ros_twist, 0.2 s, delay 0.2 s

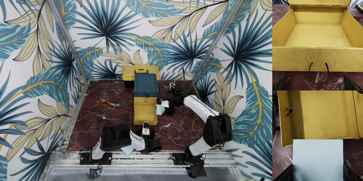R 304 -160 122, 10 45 -89, 99 -11 5, 74. L 205 -23 31, 93 -2 -37, -1 -100 2, 87. Camera -131 63 877, 64 -2 -77, 0 -100 2

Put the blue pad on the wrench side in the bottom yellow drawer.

right_twist: {linear: {x: 0.022, y: 0.091, z: -0.176}, angular: {x: 0.03, y: -0.09, z: 0.16}}
right_gripper: {position: 0.056}
left_twist: {linear: {x: -0.170, y: 0.169, z: 0.040}, angular: {x: 0.32, y: 0.87, z: -0.88}}
left_gripper: {position: 0.093}
